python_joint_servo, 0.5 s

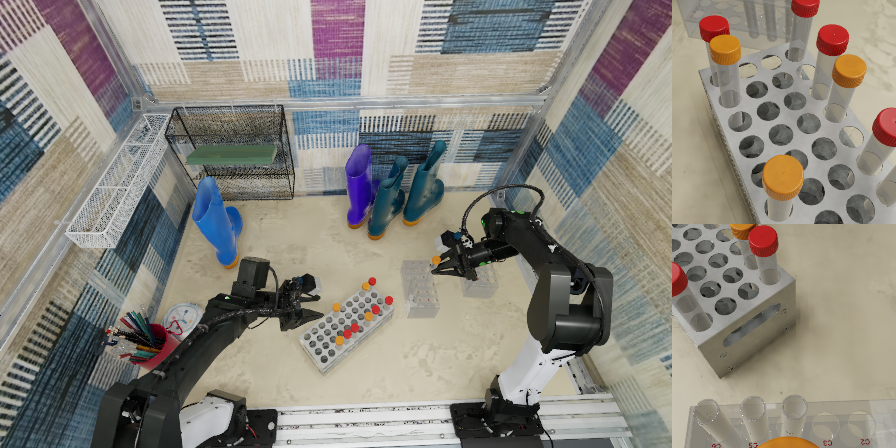R joints -8 103 79 -73 -55 -98, 322 -205 160, 2 82 -57, 100 -5 -3, 15. L joints -16 67 39 -23 50 44, 229 106 155, 16 -84 -51, -98 -20 2, 42. Camera -107 58 887, 63 -1 -78, -3 -100 -1
right.servo_j([-0.134, 1.794, 1.374, -1.278, -0.967, -1.710])
right.gripper.move(0.015)
left.servo_j([-0.285, 1.170, 0.675, -0.410, 0.871, 0.767])
left.gripper.move(0.042)

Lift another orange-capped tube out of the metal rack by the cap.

right.servo_j([-0.100, 1.759, 1.336, -1.191, -0.967, -1.639])
right.gripper.move(0.010)
left.servo_j([-0.435, 1.264, 0.662, -0.169, 0.749, 0.597])
